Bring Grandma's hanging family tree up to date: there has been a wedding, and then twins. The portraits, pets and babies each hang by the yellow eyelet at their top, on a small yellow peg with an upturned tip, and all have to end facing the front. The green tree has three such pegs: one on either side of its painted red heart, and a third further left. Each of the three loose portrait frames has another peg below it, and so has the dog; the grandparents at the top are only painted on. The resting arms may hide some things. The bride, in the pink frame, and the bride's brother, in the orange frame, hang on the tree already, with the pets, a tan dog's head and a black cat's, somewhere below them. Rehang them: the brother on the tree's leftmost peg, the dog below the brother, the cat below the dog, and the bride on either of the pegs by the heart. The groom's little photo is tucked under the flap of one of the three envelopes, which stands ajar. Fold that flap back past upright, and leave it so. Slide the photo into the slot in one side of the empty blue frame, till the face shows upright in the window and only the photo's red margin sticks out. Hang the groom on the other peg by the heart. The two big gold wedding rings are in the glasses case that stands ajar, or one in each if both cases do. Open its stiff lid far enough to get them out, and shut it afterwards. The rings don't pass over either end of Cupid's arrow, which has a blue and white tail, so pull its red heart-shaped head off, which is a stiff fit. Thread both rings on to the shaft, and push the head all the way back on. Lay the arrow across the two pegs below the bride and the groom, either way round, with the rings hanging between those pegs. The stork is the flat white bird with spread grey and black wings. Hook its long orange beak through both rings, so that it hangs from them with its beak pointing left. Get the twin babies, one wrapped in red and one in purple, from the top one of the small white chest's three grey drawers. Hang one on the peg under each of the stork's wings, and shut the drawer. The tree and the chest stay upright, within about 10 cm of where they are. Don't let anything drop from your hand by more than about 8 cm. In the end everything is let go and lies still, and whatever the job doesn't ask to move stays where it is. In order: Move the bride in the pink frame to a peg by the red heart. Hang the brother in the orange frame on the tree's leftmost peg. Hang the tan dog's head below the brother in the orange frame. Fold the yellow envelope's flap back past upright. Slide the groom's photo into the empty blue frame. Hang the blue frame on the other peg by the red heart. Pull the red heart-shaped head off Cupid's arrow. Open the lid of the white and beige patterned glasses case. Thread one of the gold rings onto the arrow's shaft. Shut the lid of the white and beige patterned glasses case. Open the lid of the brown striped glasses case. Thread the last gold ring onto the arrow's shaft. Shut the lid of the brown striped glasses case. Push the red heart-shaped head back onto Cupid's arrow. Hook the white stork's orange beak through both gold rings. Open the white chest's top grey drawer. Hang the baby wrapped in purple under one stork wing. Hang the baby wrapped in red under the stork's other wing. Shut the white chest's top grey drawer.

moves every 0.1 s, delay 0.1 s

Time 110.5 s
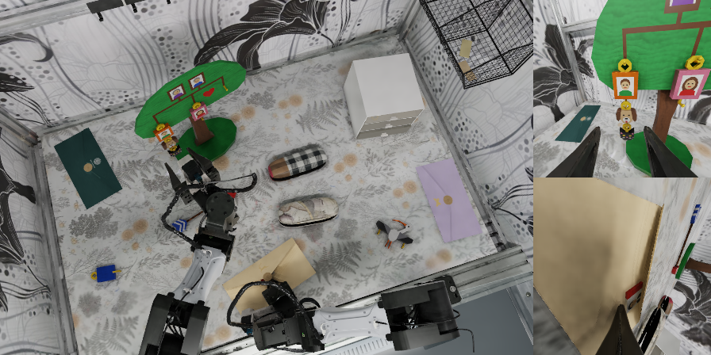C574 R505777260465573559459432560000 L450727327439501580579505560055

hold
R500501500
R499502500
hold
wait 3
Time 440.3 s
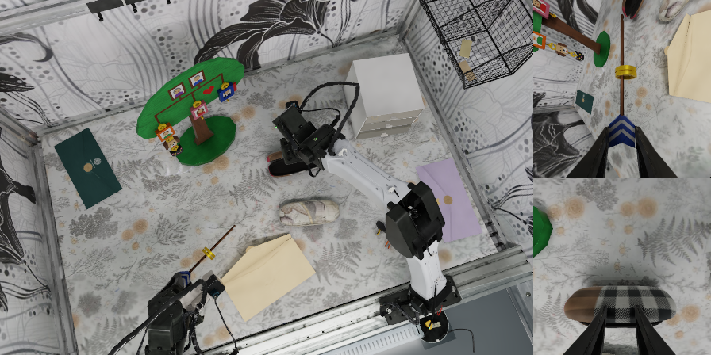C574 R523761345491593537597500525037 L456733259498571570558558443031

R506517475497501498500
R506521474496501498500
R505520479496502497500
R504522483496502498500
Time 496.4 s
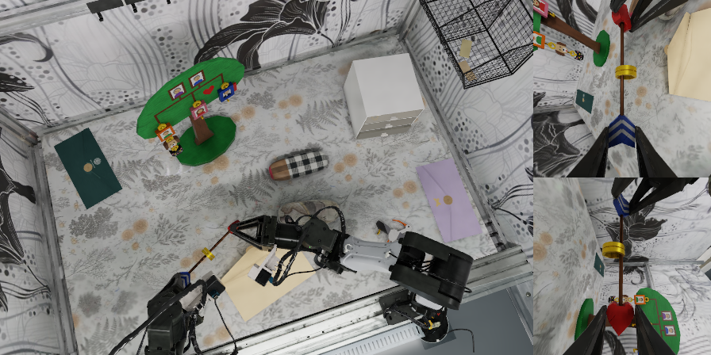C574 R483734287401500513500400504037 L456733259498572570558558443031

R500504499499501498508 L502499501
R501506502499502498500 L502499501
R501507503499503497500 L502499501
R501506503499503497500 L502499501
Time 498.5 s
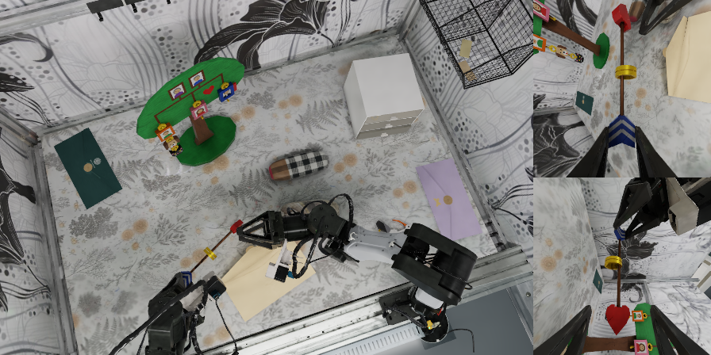C574 R487732284401498487502400503076 L457733259499571570558558442031

R528488499498501497500
R518498500498501497500
R507513502496501494500
R505520504495502493500
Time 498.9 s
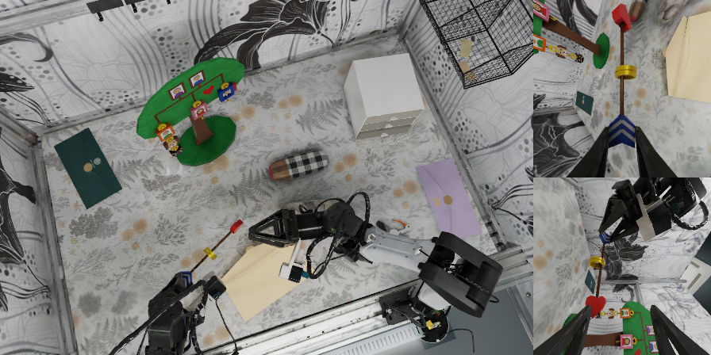C574 R493724282401494485506400500076 L457733259499571570558558442031

R504519505495503493500
R504519506495504493500
R504518506495504493500
R504518506495503494500
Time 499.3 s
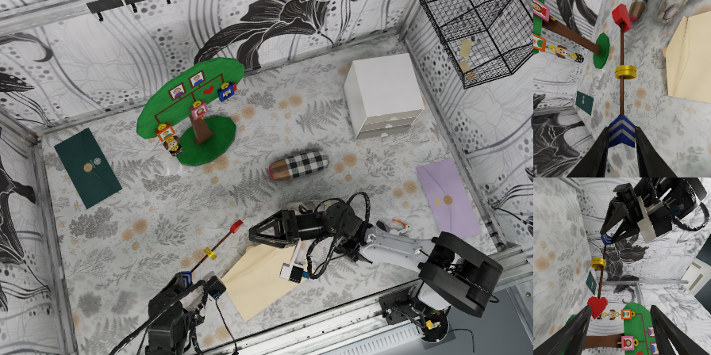C574 R493724282401495484505400501076 L457733259499571570558558442031

R505517505496503494500
R505517505496503494500
R504517506496504494500
R504517506496504494500
R504517506496504494500
R505517505496503494500
R505517505496503494500
R504514505496503495500
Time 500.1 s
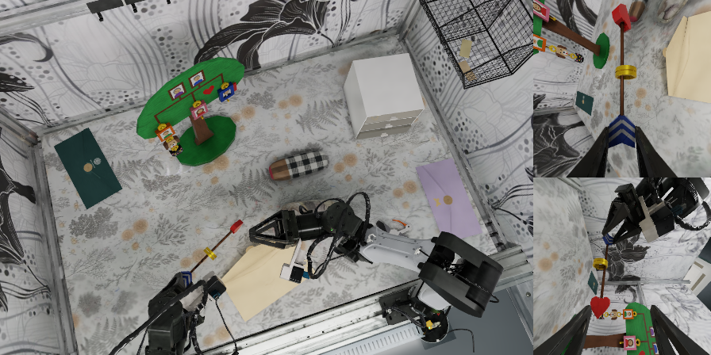C574 R494725282401496485504400502076 L457733259499571570558558442031

R503511505497503496500
R503511505497503496500
R503511504497503496500
R503511504497503496500
R503511504497503496500
R503510504497503496500
R503510504497503496500
R502508504498503497500
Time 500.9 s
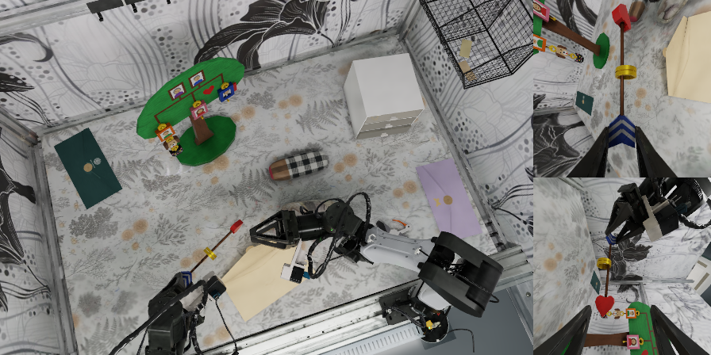C574 R494727282401497485502400503076 L457733259499571570558558442031

R502505505499503498500
R502505505499503498500
R502505504499502498500
R505506504495504497460
R508506505492505495460
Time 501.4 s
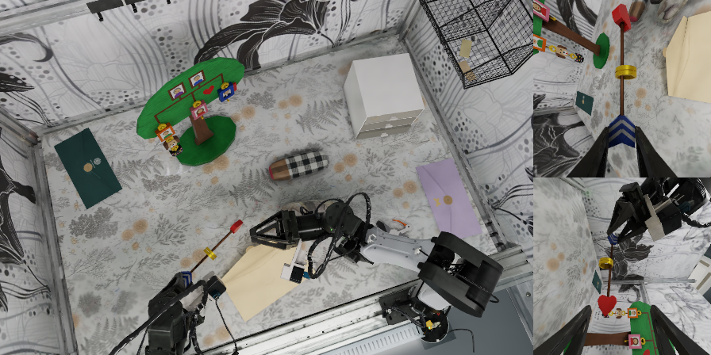C574 R494728282401499485501400504067 L457733259499571570558558442031

R513508505486507492477
R517505505482509491500
R519504505480510491500 L502499513503501503490
R518507505480510491500 L503499524506501506490
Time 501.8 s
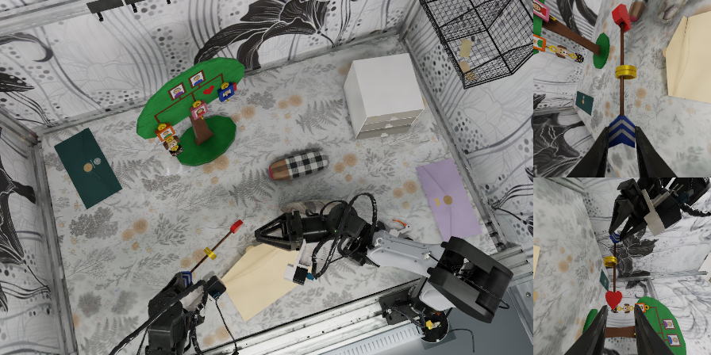C574 R498729282401503489496401515036 L457733259499571570557558442031

R515510506481510490500 L503499530508501508490
R511511506486508492500 L501500523506501506490
R509510506488507493500 L499500520506500506490
R509510505489506494500 L499499518506500507490
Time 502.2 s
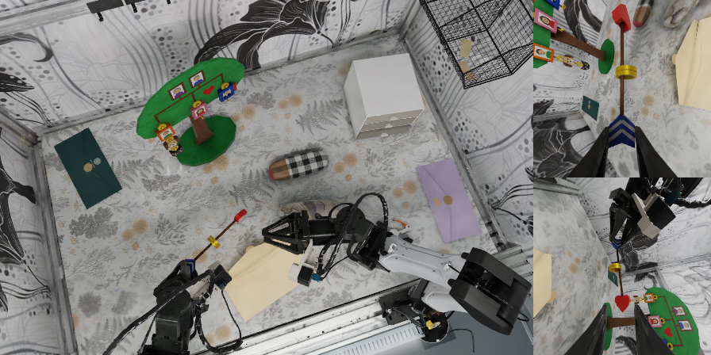C574 R501729282400508495491405530036 L459732266498567574554563445031

R509508504490506495500 L500501518505501507490
R509505504492505496500 L500503515504501507490
R508504504493505496500 L499503513503501506490
R508504504494505496500 L499503512503501506490
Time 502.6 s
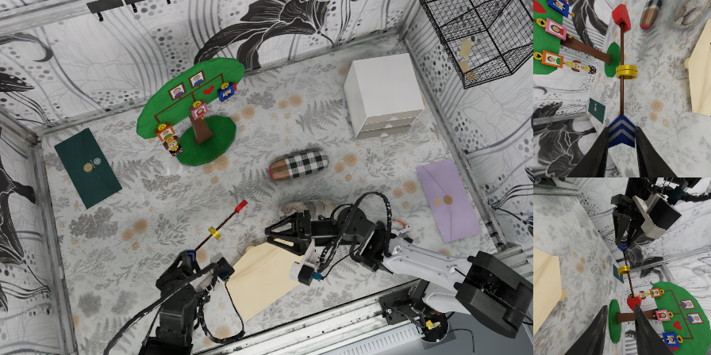C574 R503731283401511498489408538036 L459731271496563577552568447031

R508505503494504496500 L500503511503501506490
R508505503494504497500 L500504511503501506490
R507505503495504497500 L500504508503501505490
R506504503496503498500 L499504506502500504490
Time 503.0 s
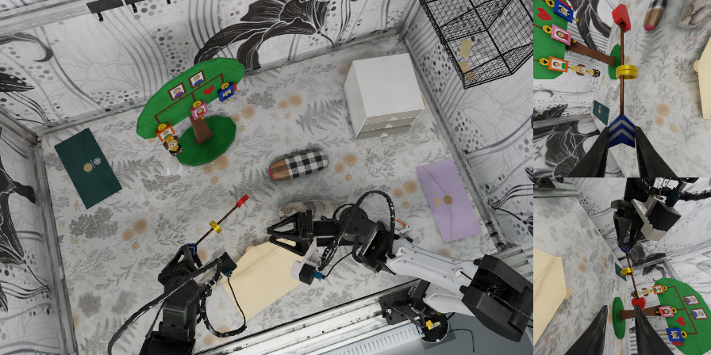C574 R504731283401514499487411543036 L460730274494560580548571449031

R505502502498503498500 L498504503501500503490
R504502502498503499500 L499505501
R504502502 L498506500
R503502502 L498506500
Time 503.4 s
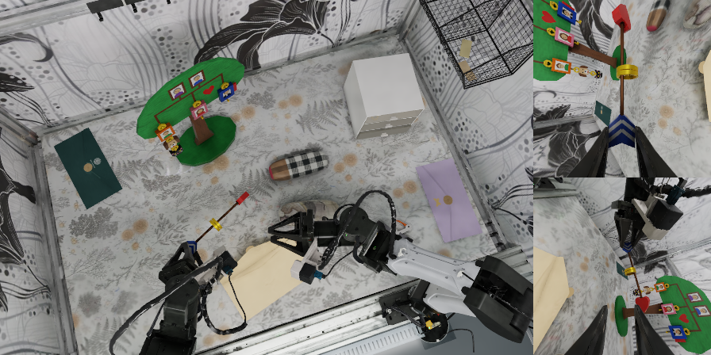C574 R505732283401515500487412545036 L460730275494559581548573451031

R503501501 L498507500499500503490
R503500501 L499507500499500503490
R503500501 L498507500
R503500501 L499507500
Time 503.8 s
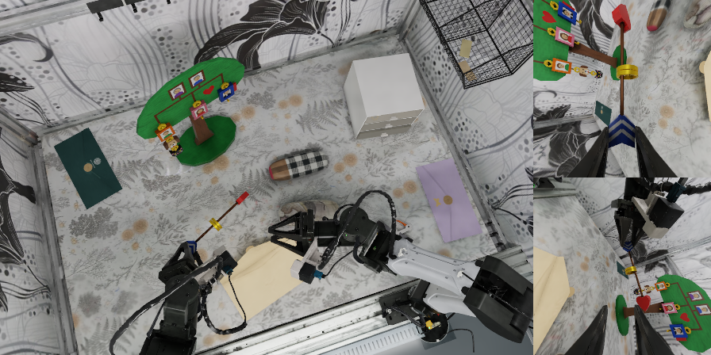C574 R505732283401515501487412546036 L460730275494559581548573451031

R503500501 L499506500
R503501501 L499507500
R502501501 L499507500
R502501501 L499507500
L499507499
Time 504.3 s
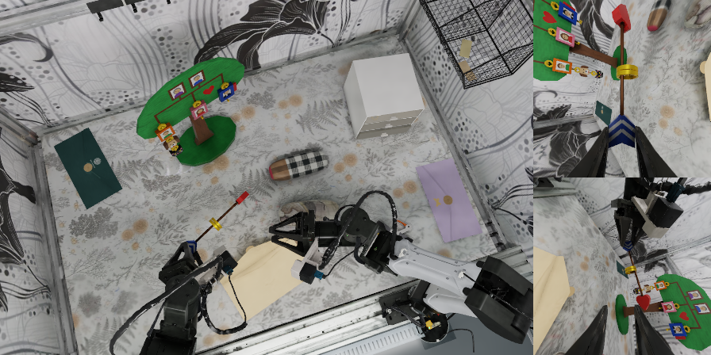C574 R505732283401515501487412546036 L460730275493559581548573451031

L499507499
L499506499
L499504500
L499504500
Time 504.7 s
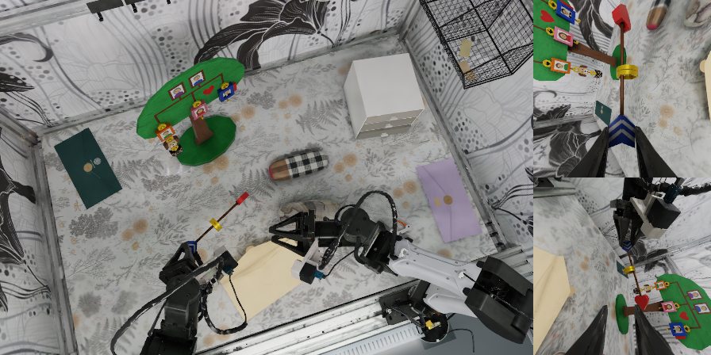C574 R505732283401515502487412546036 L460731275493559581547573451031

L499504500
L499503500
L499503500
L499503500
L499503500
L499503500
L499503500
R505501500494502497500 L502500514503501504490
R511503500488505495500 L504496529507502508490
R511503500488506495500 L505494530508502508490
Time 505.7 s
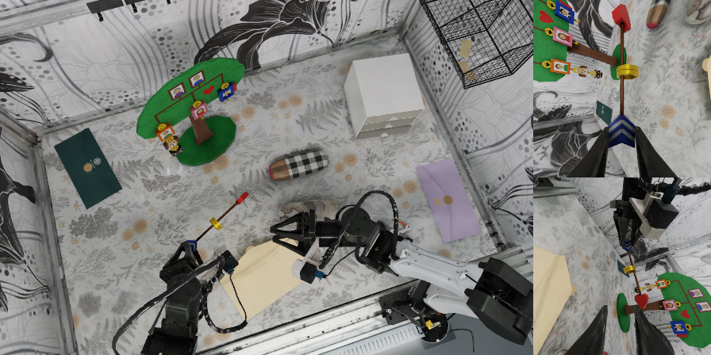C574 R506732284401517503487413548036 L460731277492558581545574451031

R513507500485508494500 L505488535512503510490
R514512501481509492500 L506483539514503511490
R512513501483508492500 L505479534515502509490
R513511501482509492500 L506479537515502509490
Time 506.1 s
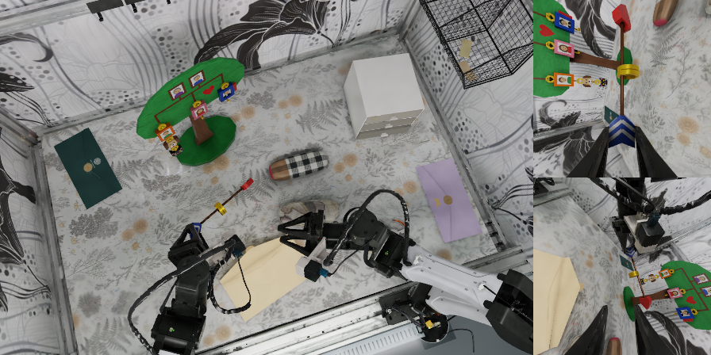C574 R511732284403521508488421560036 L462733288489553584535581453031

R515513502480510492500 L507474540517503510490
R512511501483508493500 L505477533515502508490
R513511501482509493500 L507474535516503509490
R514512501481510493500 L508468539519503509490
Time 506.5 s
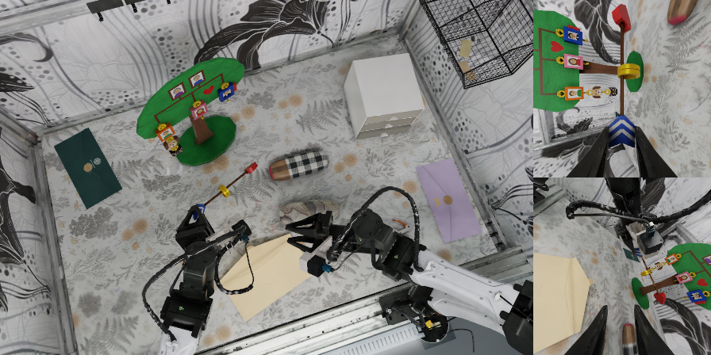C574 R515733284405528513490432573036 L463732298487544589526588460031

R512509501484508494500 L508470534516503508490
R514507502483510494500 L509468536518503509490
R515508502481512493500 L510462538521504509490
R517507501478514493500 L511460545523504511490
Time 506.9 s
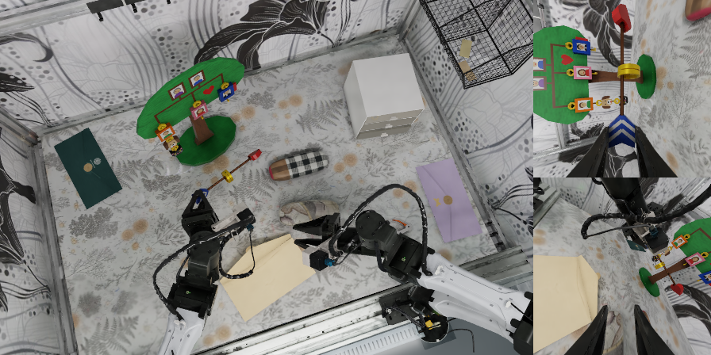C574 R520736284408536516494446584036 L465730307487533593516594469031

R518505502478515494500 L512461547524504511490
R518503503478516494500 L511461545525504512490
R518502503478516494500 L510461542526504511490
R518501502477517494500 L504463540524504510490
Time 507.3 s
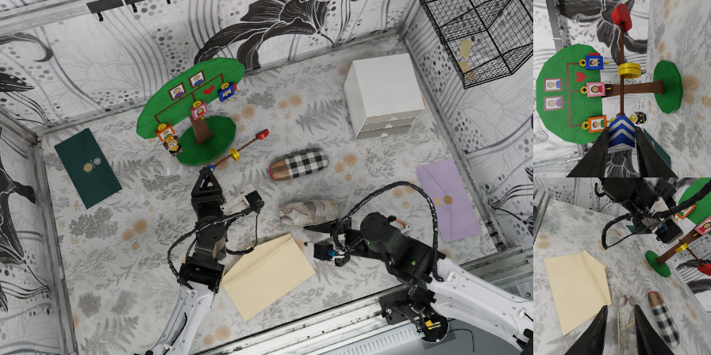C574 R526739283414546521504465593035 L469728321489518598502598483031

R519501502478517494500 L497465540521504508490
R520502502478518494500 L489468535517503505490
R520503501478518494500 L487472529513502502490
R520503501479519495500 L493478518509502501490
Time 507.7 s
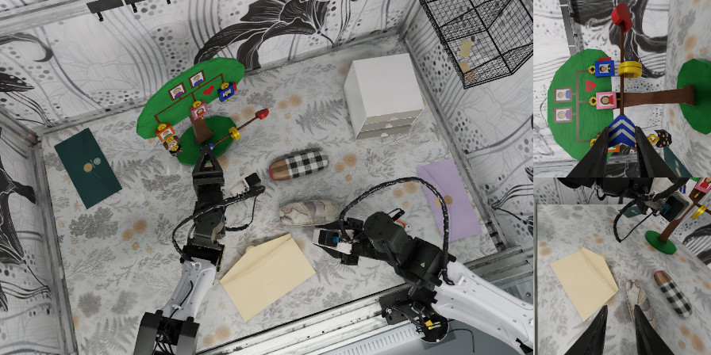C574 R532741284420555524517482597035 L468725331490504599494600495031

R520502501479519495500 L499482510506503500490
R520501501480520495500 L502486506504503500490
R520500501480520495500 L501489505504502499490
R520501500481520495500 L499489505504501499490
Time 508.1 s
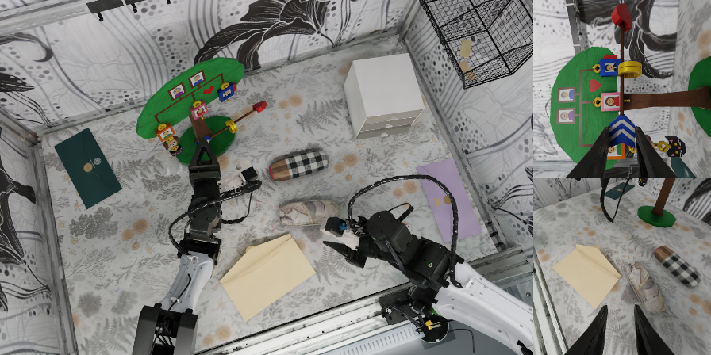C574 R539743283430566527538502593035 L467722335491499600493600500031

R521501501481520495500 L499489504504501499490
R521501500482520495500 L499490504503501499490
R520500500482520495500 L499490505
R520501500483521495500 L499491505
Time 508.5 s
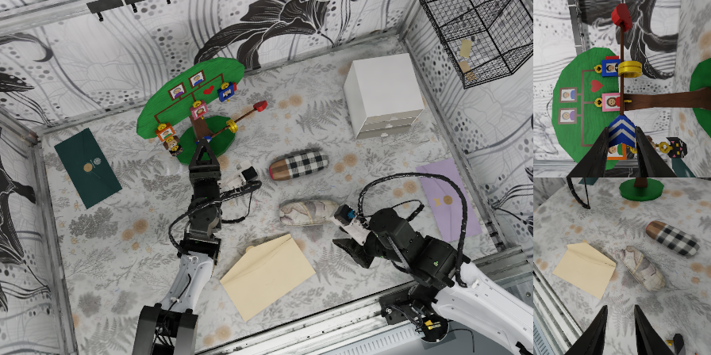C574 R545745283439574527554515583035 L467722335492498600493600501031

R520501500483521495500 L499491505
R521502500483521494500 L498491505
R521503500483522494500 L498491504
R521502499484522494500 L498491504
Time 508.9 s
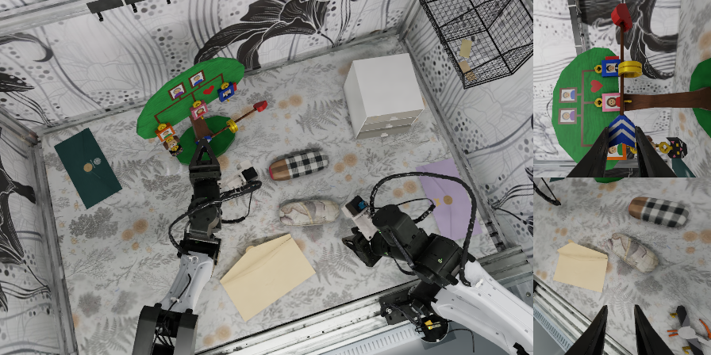C574 R551746283448581526571524566035 L467722335492498600493600501031

R521502499484522494500 L498491504
R521502499485522494500 L498491505
R521502500485522493500 L498491505
R521503499486522493500 L499492504
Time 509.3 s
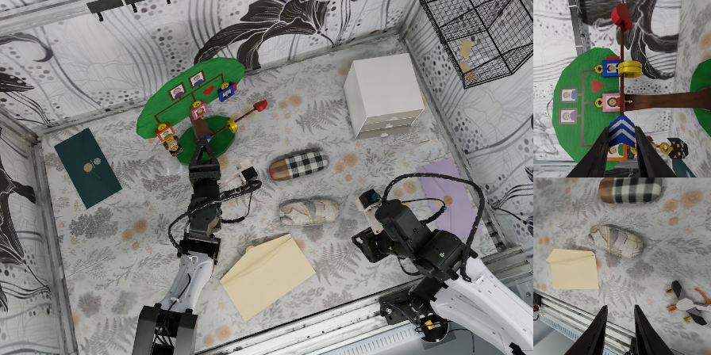C574 R559747283460589523587529540035 L467721335492498600493600501031

R522502499486522493500 L499494503
R522502499487523493500 L500495503
R522501499487523492500 L499495503
R522502499487523492500 L499495503
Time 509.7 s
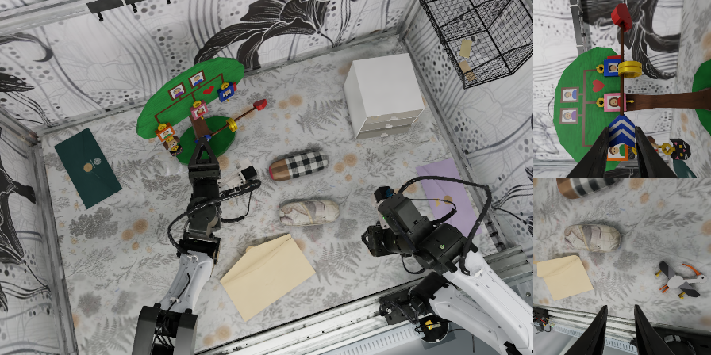C574 R564749283470593519595527517035 L467721335492498600493600502031

R523502499487523491500 L499494503
R524502499488523491500 L499495503
R523502498488522491500 L499495503
R523501498489522490500 L499495503
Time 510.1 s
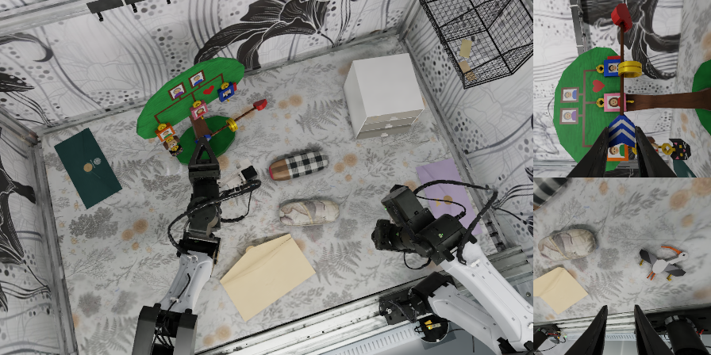C574 R571751283482598512597519487035 L467721335492498600493600502031

R521501498490520491500 L499495503
R517500498492516492500 L499495503
R515499498494513493500 L499495503
R513498498494511493500 L500497502
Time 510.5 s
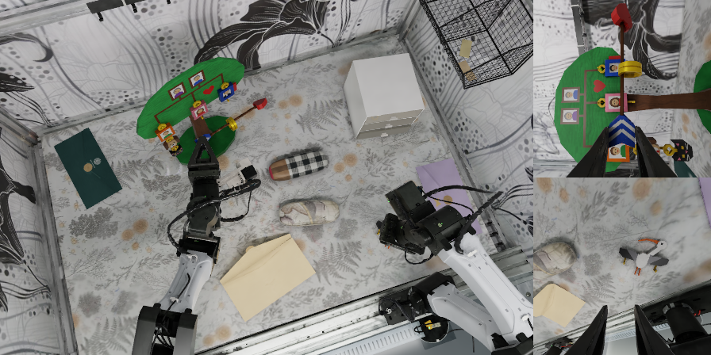C574 R577752283491599506593511466035 L467720335492497600494600503031

R513498499495510493500
R512498499495510493500
R509498499496506495500
R509497499496506495500
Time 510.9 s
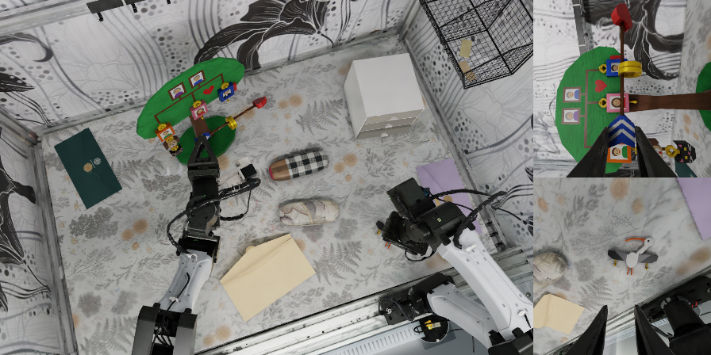C574 R579753283495600503590506457035 L466719336492496600494600503031

R510497499496507495500
R508497499496505495500
R506497499497503496500
R504496499498500497500
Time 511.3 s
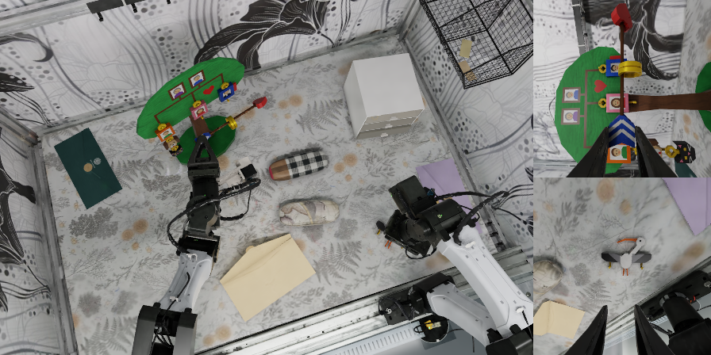C574 R581753283498600501586502449035 L467720336492497600494600503031

R503496500498500497500
R503496499498499497500
R503496499498499497500
R503496499498499498500
R503496499498499498500
R503496499498499498500
R502496499498498498500
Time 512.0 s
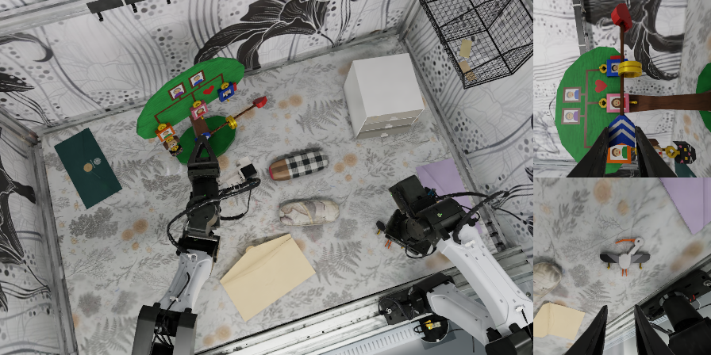C574 R582753283499600500586501448035 L467719336492496600494600503031

R502496499498498498500
R502497499498498498500
R502498499498498498500
R502498499
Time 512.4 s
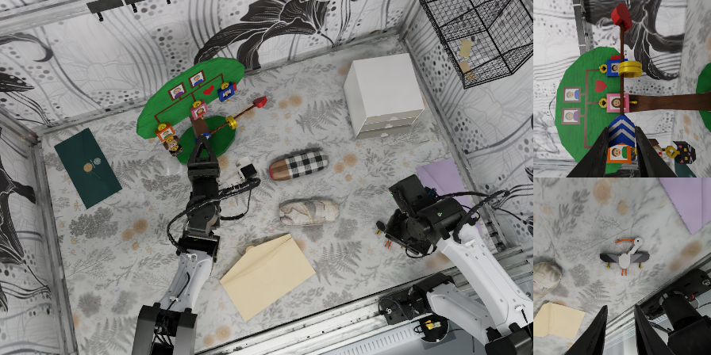C574 R582753283499600500585501448035 L467719336492496600494600503031

R502497499
R502497499
R502497499
R502497500
R501497500
R501498500
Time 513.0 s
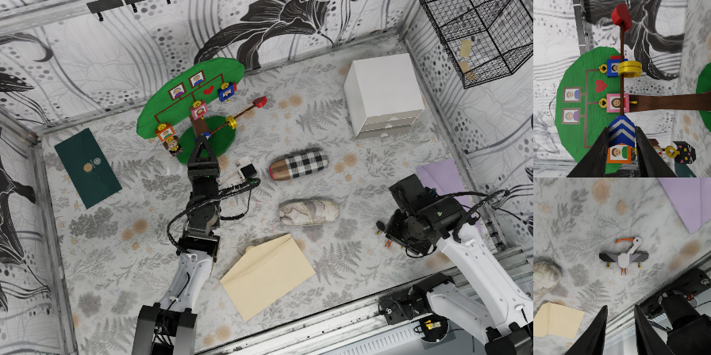C574 R582753283499600499585500448035 L467719336492496600494600503031

hold
hold
hold
hold
hold
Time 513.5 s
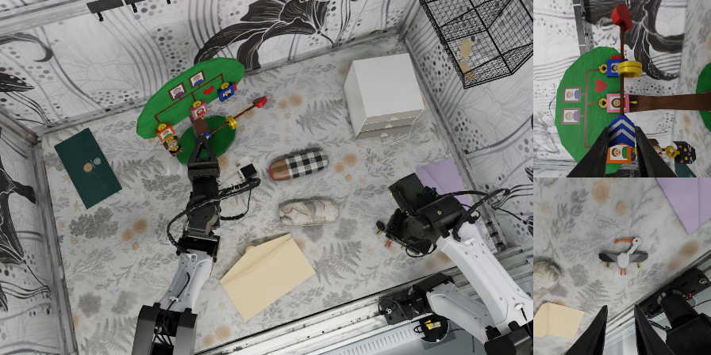C574 R582752283500600499586499448035 L467719336492496600494600503031

hold
hold
hold
L495502505
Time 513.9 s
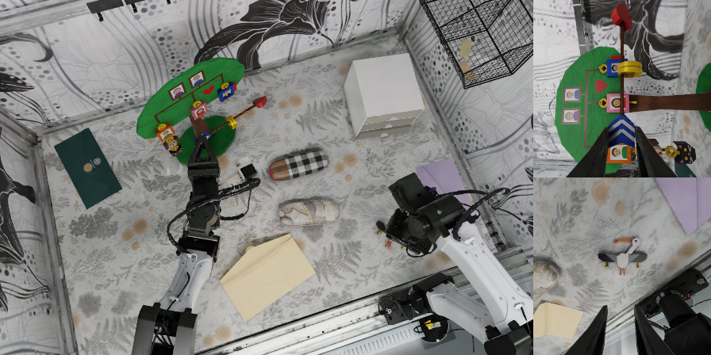C574 R582752283501600498586499449035 L467719336492496600494600503031

L490503509501499499490
L491503508
L489503508
L491501507
L491499508
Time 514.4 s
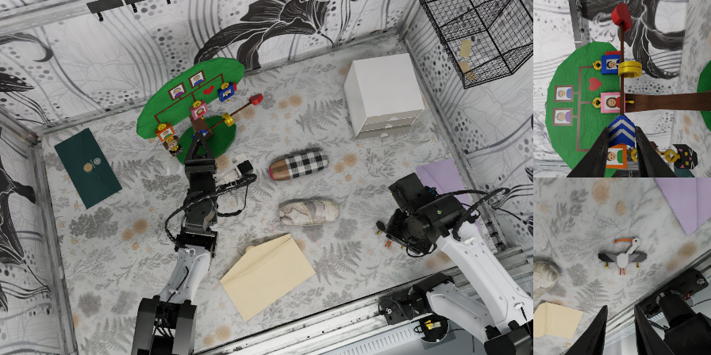C574 R582752283501600498586499449035 L464721339491496600495600503031

L492499506
L493500506
L494501506501500499490
L493501506
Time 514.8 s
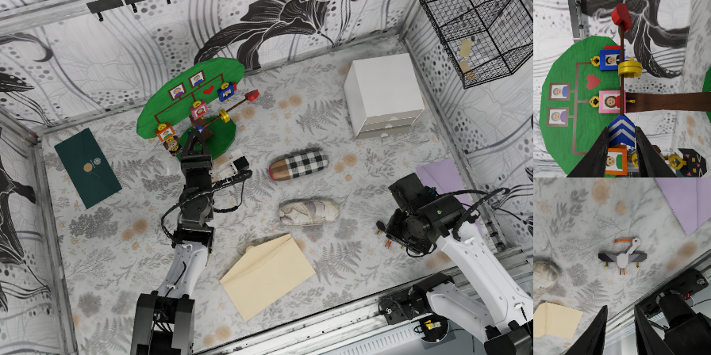C574 R582752283501600498586499449035 L462721341491496600495600504031

L492502506
L494501504
L496500503
L498499501
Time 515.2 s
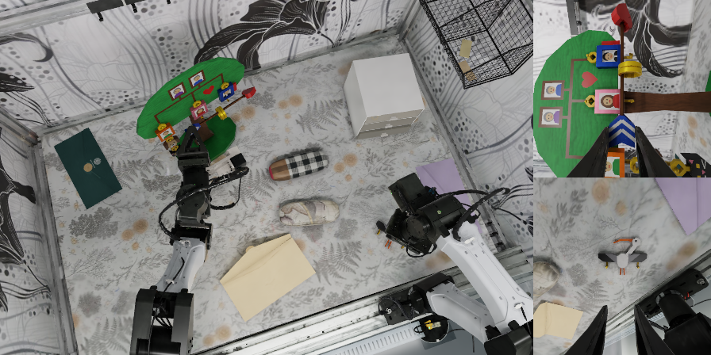C574 R582752283501600498586499449035 L460722343491495599495600504031

hold
L498500500
L498500500
L498500500
L497500500
L498500500
L498500500
hold
L498500500
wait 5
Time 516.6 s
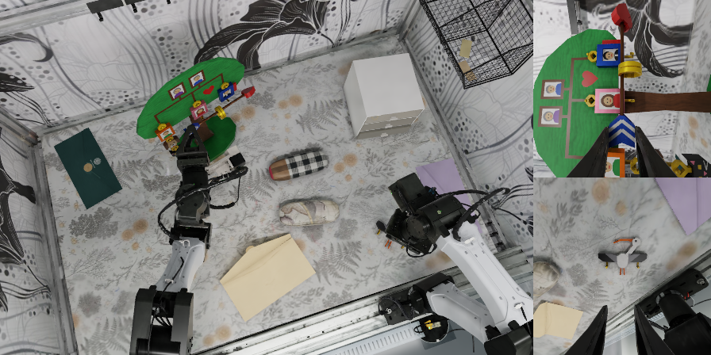C574 R582752283501600498586499449035 L460722343491495599496600505031

hold
L498501503
L496501506
L494501508
L494502509
L495504507
L497507506
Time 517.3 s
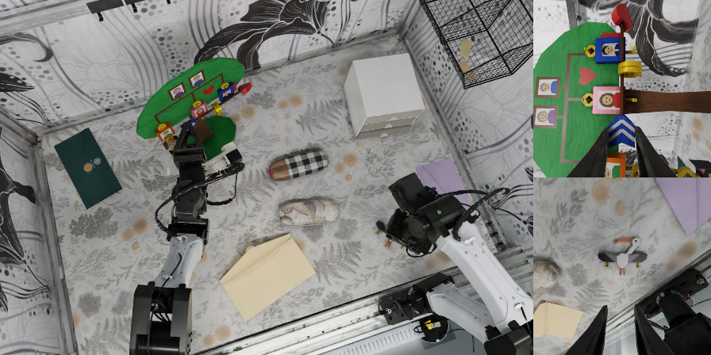C574 R582752283501600498586499449035 L458721345491494599496600506031

L498509505
L497510504
L496511503
L495512503
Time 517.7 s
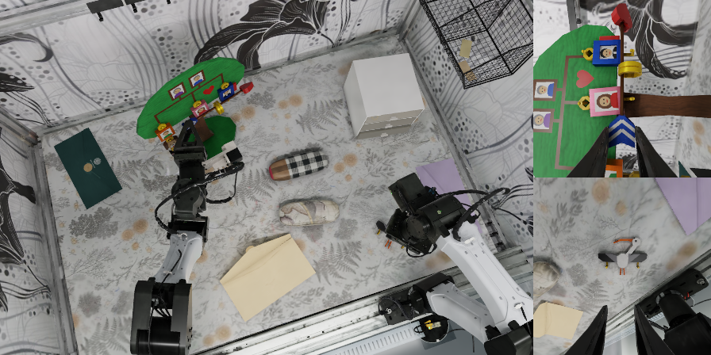C574 R582752283501600498586499449035 L458722346493493600496600506031

L495512502
L494511502
L494511502497498500490
L494511501497498500490
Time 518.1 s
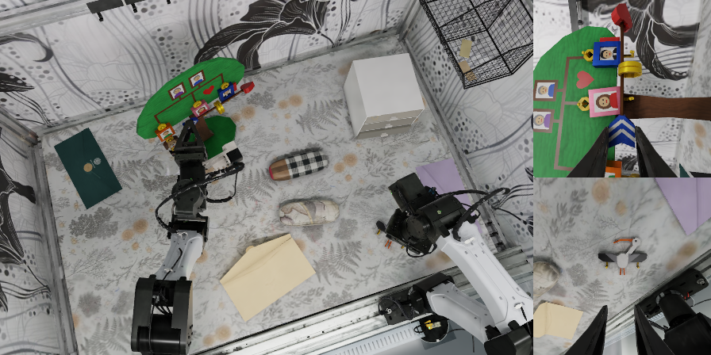C574 R582752283501600498586499449035 L459722347494492599496600508031

L494511501497498500490
L494511501497498500490
L494511501497498500490
L494511501497497500490
